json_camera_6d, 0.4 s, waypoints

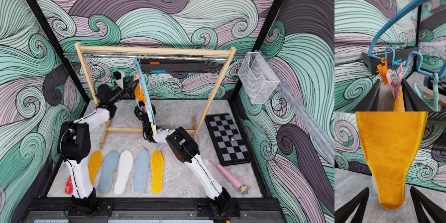R -147 -42 994, -19 -77 61, 97 -23 1, 80. L -183 -180 861, 67 -68 30, 73 54 -41, 42. Camera 880, 0 -65 -76
{"right": {"position": [-0.147, -0.042, 0.994], "rotation": [-0.130, -0.599, -0.790, 0.974, -0.227, 0.011], "gripper": 0.080}, "left": {"position": [-0.183, -0.180, 0.861], "rotation": [-0.122, -0.496, -0.860, 0.734, 0.538, -0.414], "gripper": 0.042}}

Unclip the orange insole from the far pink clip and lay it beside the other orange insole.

{"right": {"position": [-0.148, -0.047, 1.005], "rotation": [-0.148, -0.615, -0.775, 0.971, -0.237, 0.002], "gripper": 0.080}, "left": {"position": [-0.170, -0.183, 0.872], "rotation": [-0.114, -0.517, -0.848, 0.730, 0.536, -0.424], "gripper": 0.043}}
